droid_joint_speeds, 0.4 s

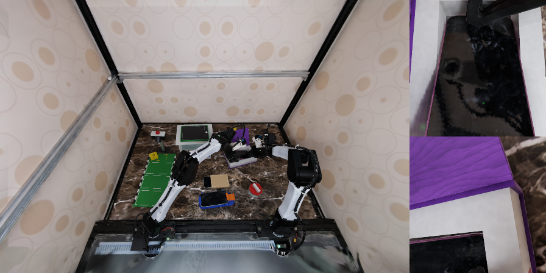R joints -3 113 66 -14 -26 5, 443 -249 30, 44 43 -78, 10 -89 -44, 0. L joints -42 145 128 -45 18 27, 410 -136 65, 14 -54 -83, -96 -27 1, 94. Camera -130 60 887, 64 -1 -76, -1 -100 0

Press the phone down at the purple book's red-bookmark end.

[0.00, 0.00, 0.00, 0.00, 0.00, 0.00, 1.00, 0.00, 0.01, 0.01, 0.00, 0.00, 0.01, 0.10]
